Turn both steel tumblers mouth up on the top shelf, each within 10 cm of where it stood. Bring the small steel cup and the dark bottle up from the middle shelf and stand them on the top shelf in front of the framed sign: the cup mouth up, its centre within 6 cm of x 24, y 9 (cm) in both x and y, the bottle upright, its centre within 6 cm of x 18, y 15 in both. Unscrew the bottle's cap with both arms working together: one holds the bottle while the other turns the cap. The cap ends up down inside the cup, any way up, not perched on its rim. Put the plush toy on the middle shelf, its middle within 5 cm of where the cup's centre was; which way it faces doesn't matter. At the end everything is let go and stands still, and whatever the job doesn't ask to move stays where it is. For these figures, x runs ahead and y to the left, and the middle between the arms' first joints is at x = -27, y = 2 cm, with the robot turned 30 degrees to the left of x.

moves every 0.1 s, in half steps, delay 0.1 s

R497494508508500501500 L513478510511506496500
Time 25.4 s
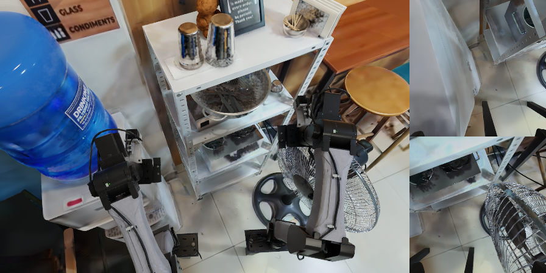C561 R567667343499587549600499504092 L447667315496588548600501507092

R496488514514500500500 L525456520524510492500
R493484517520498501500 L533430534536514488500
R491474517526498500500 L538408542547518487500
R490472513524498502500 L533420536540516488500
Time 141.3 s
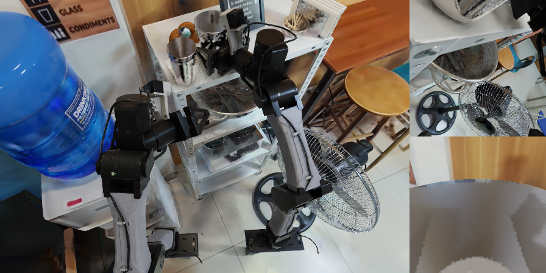C561 R498605381429502571571503571091 L491624333561542567570431480081

R521448471517502507500
R533450459517500507500
R547458445512502504500
R557460434510504504500
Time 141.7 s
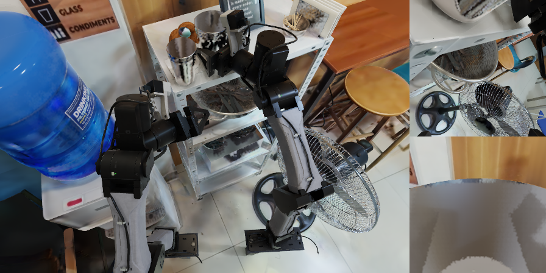C561 R499604379429501570570503571091 L491624333561542567570431480081

R565472425506510501500
R563494421498512498500
R551506431496512497500
R552522439493516495500
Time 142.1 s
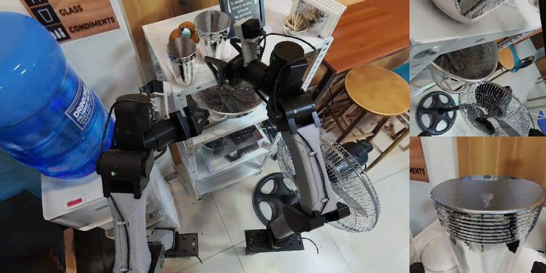C561 R505602370430501571571502570091 L491624333561542567570431480081

R552542443489520492500
R555554444485522490500
R545538461489520490500
R548536463491520491489
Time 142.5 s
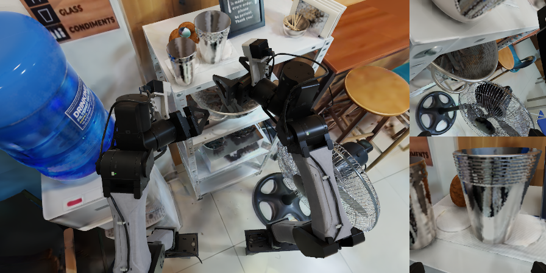C561 R510608359433506574574503567091 L491624333561542567570431480081

R554546466491520491489
R556558468489520490494
R572550483493524491489
R583540499497526493489
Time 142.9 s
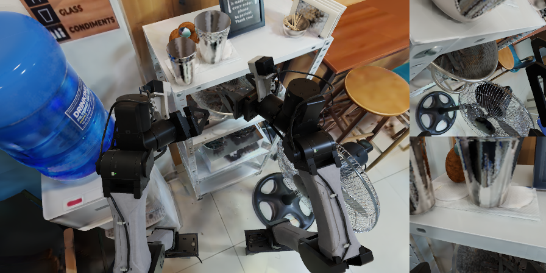C561 R517616352438514577578503562079 L491624333561542567570431480081

R575532510499524494494
R574526520499522496489
R573520524500520498489
R581518527502520498494
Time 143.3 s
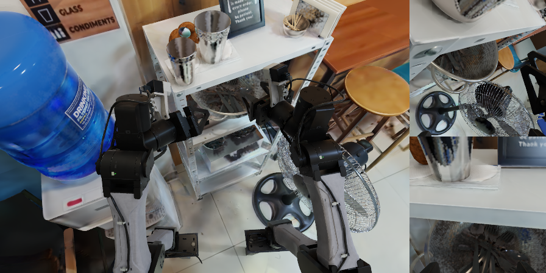C561 R529623355450519585586502551063 L491624333561542567570431480081

R582516521504520499492
R578510517509518497492
R579506513511518496500
R556494505511512496500
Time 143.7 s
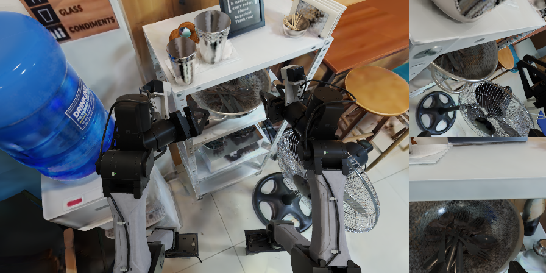C561 R543630360462523589592503539053 L491624333561542567570431480081

R551500508511514496500
R555510511509516493500
R570526517507522493500
R557514513507518493500
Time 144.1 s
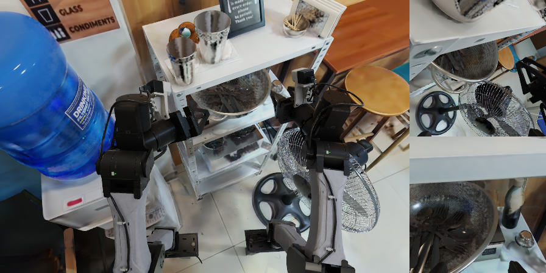C561 R552635363470525592595502531053 L491624333561542567570431480081

R548516518509516493500
R545522525509518491500
R553540535506522491500
R545522525507520491500
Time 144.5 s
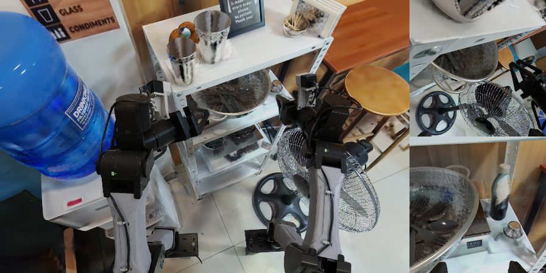C561 R558643366475527593597501526053 L491624333561542567570431480081

R541522533507520491500
R538534540506520491500
R539554551501522492500
R538564557499522492500
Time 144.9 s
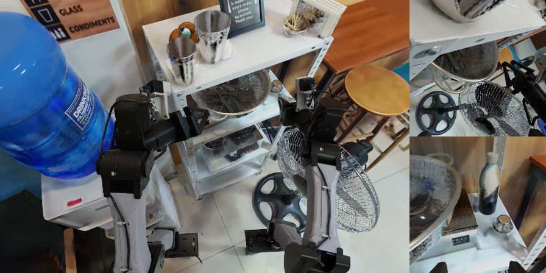C561 R562651370482529594598498519053 L491624333561542567570431480081

R531560560501520492500
R527554561504520490500
R526546565506518491500
R528544567505518493500
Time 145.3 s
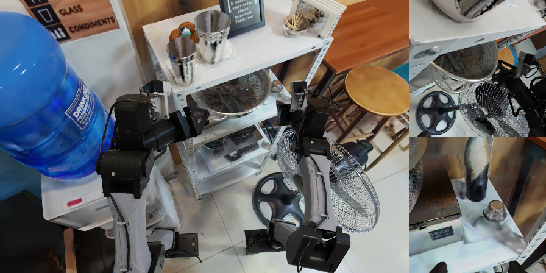C561 R565663377489535593599497513053 L491624333561542567570431480081

R529542569505518493500
R524522550507516495500
R520520554507514495500
R518518555509512497500
